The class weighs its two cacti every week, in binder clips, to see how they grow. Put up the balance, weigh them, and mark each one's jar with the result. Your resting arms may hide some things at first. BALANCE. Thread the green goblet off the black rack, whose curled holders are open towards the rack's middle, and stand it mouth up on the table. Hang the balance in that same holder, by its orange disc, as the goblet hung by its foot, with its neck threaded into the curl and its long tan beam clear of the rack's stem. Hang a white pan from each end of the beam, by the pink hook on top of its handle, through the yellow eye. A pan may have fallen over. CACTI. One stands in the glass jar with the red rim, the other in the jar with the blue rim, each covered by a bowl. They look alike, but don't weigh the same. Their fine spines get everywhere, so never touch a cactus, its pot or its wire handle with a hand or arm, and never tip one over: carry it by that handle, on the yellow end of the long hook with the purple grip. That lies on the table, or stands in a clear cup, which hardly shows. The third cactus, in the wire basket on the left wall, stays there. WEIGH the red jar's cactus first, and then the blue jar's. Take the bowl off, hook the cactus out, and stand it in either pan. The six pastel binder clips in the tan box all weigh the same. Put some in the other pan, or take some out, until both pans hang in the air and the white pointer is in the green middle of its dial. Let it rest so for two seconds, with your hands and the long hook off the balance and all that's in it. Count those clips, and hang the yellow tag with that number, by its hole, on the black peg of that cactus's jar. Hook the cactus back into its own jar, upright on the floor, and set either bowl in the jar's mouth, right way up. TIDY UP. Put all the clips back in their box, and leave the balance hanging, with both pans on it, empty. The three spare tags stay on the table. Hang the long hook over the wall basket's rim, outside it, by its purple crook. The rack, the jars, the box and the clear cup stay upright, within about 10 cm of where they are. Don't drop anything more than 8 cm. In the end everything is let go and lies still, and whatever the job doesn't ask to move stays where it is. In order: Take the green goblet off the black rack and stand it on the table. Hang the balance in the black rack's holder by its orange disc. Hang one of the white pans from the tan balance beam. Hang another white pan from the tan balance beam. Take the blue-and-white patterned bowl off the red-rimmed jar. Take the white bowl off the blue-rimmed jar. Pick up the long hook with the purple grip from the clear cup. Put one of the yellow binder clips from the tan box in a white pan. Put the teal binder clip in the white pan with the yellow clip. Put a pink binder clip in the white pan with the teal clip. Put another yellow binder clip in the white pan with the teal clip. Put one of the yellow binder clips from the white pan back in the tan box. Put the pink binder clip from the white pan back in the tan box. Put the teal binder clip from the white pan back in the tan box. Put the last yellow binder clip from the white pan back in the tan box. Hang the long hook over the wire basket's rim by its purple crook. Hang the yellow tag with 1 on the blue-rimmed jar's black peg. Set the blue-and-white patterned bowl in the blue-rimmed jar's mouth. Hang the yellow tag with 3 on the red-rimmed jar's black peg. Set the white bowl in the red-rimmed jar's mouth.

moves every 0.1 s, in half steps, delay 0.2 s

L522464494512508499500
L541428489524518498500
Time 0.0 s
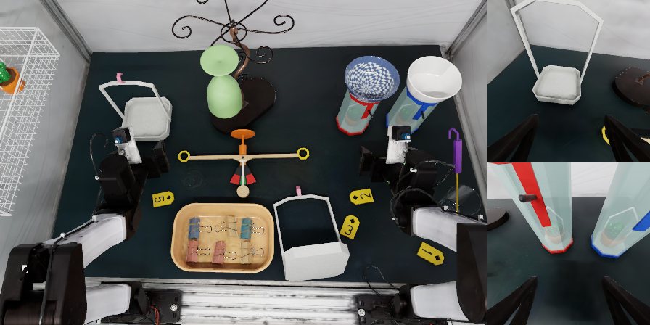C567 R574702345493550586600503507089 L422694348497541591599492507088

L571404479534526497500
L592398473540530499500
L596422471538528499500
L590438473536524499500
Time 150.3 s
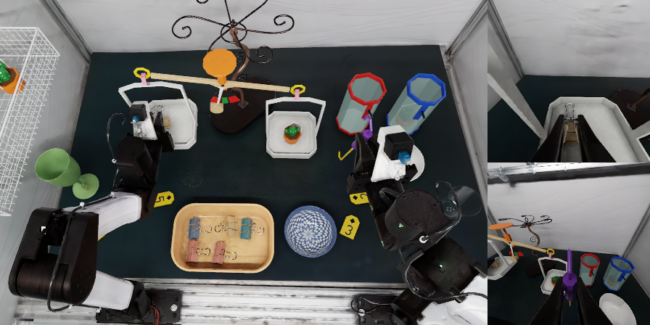C567 R545637322487509599599500513014 L432680363498518598600501502021

L498500504
L500502504
L502504502
L502504502
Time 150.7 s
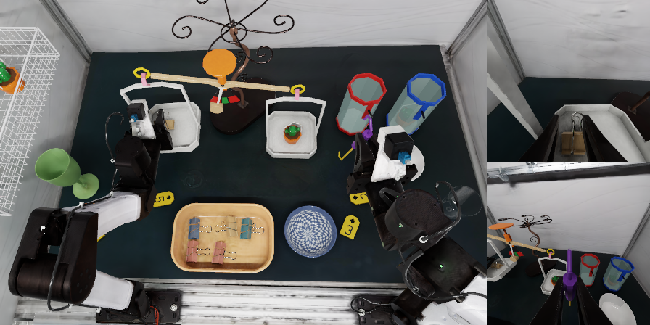C567 R545637322487509599599500513014 L431679363498517599600501502030

hold
L501494480
L501488458
L501480432
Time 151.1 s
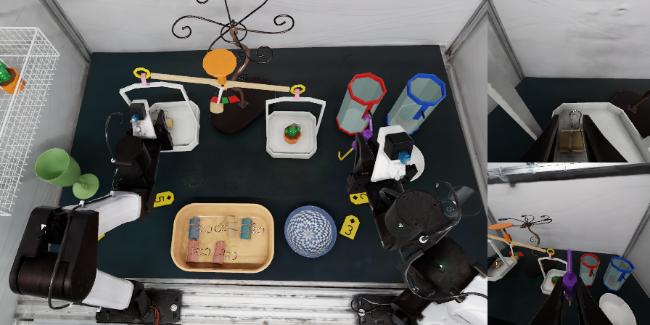C567 R545637322487509599599500513014 L431680364499517598600501501030

L502478414
L499484410
L504498415492498501500
L502512426488498501500
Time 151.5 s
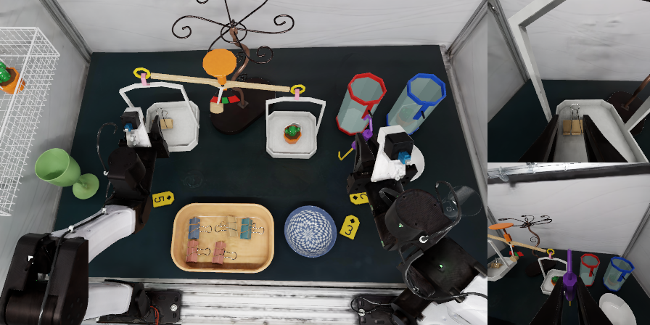C567 R545637322487509599599500513014 L431673353499513599600501501030

L500524448488496501500
L497530456486496501500
L499532458486496501500
L499526456488498499500
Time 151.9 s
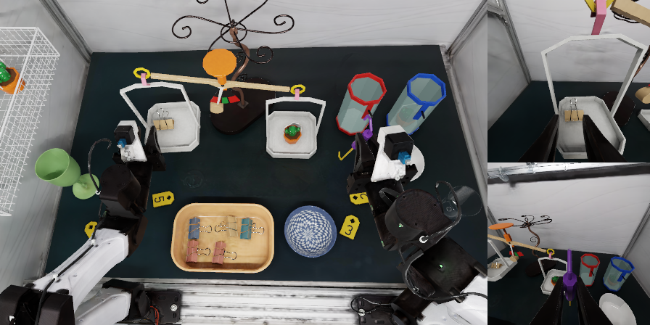C567 R545637322487509599599500513014 L431670345499512599600501501030

L499520460490498499500
L497524466488498499500
L500530470488498499500
L500530470488498499500
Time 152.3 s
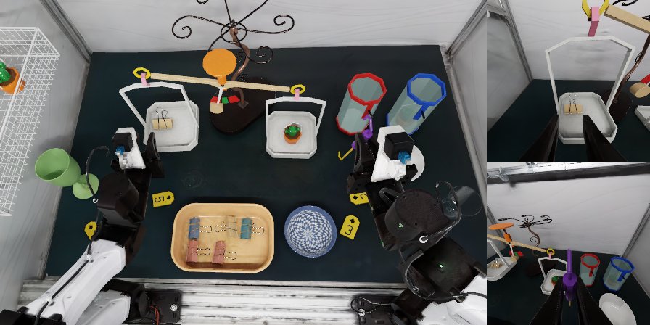C567 R545637322487509599599500513014 L431668341499512599600501501030

L500530468488498499500
L500528472490498499500
L498528478490496499500
L499532484490496499500
